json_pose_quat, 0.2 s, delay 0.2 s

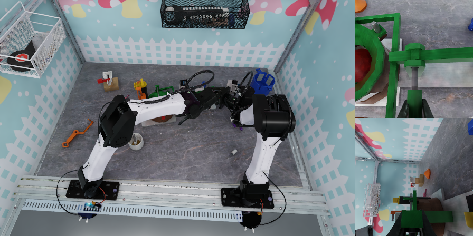R 449 -158 123, 60 80 -7, 3 -11 -99, 16. L 362 -40 112, 67 18 -72, 25 -97 0, 15. Camera -198 -32 845, 56 2 -83, 5 -100 1
{"right": {"position": [0.449, -0.158, 0.123], "rotation": [0.635, -0.705, 0.199, -0.244], "gripper": 0.016}, "left": {"position": [0.362, -0.040, 0.112], "rotation": [0.048, -0.919, -0.118, -0.373], "gripper": 0.015}}

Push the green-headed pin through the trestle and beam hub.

{"right": {"position": [0.449, -0.158, 0.124], "rotation": [0.636, -0.705, 0.198, -0.245], "gripper": 0.000}, "left": {"position": [0.372, -0.037, 0.111], "rotation": [0.047, -0.920, -0.115, -0.372], "gripper": 0.000}}
